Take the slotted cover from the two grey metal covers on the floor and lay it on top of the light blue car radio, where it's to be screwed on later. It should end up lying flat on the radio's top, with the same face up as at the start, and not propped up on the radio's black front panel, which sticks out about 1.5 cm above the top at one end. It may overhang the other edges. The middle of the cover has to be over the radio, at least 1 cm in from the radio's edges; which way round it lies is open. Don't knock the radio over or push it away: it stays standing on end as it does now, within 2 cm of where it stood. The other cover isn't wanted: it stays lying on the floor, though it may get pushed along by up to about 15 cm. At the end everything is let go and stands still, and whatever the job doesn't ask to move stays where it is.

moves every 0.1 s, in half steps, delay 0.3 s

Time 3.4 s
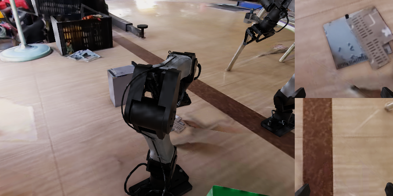C532 R631577501478587544588498548095 L515616414476587544595511530094

L538532526524488502500
L542534528528486500500
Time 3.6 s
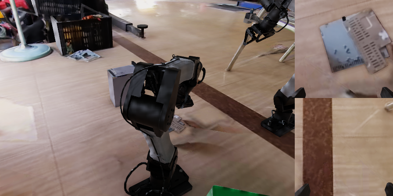C532 R631577501478587544588498548095 L518619415475585546595511530094

L548544527528486500500
L540536522524488500500
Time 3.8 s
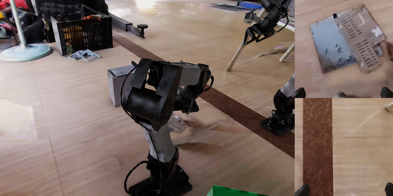C532 R631577501478587544588498548095 L523623416475584548595512530094

L528526522524486496500
L522522522526484496500
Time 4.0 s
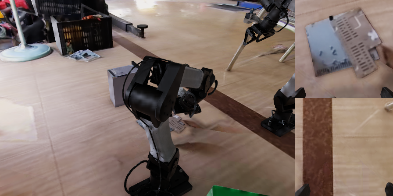C532 R631577501478587544588498548095 L528628417473581553594511531094

L520524518522486498500
L518524514518488500500
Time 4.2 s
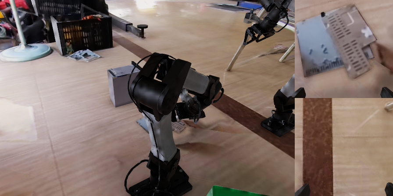C532 R631577501478587544588498547095 L531631418473579555594509533094

L510514514516490500500
L504510512516490500500
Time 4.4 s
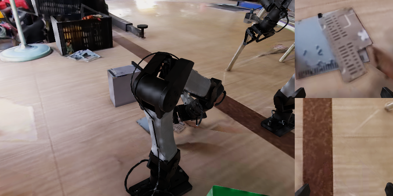C532 R631577501478587544588498547095 L533633419473577558593507535094

L498510508514492502500
L498512506512492502500
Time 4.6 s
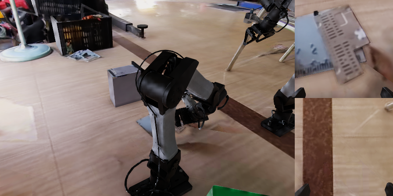C532 R631577501478587544588498547095 L535636420472575560593504537094

L498514504510492504500
L498510504508492504500
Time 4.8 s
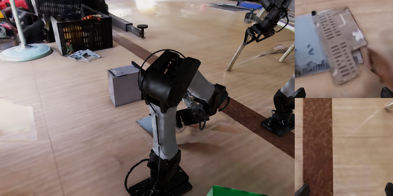C532 R631577501478587544588498547095 L536637420472574561592502539094

L496510504508494504500
L492508504508494504500
